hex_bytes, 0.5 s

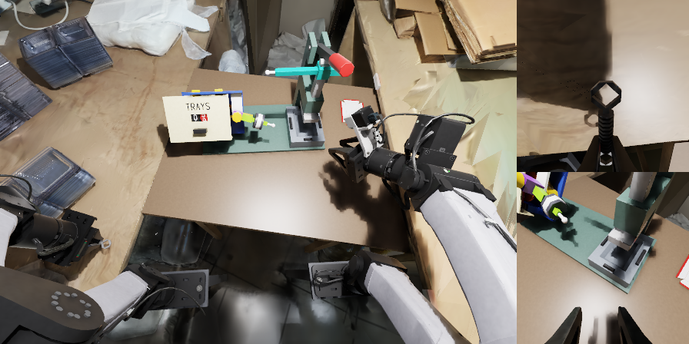R 201 457 270, -50 57 65, 79 0 61, 35. L -384 556 64, 1 100 1, 27 -1 96, 11. Camera 599, 1 91 41, 100 -1 0

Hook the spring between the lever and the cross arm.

8008008008008008009AA5A79F670880584AA6CFFF
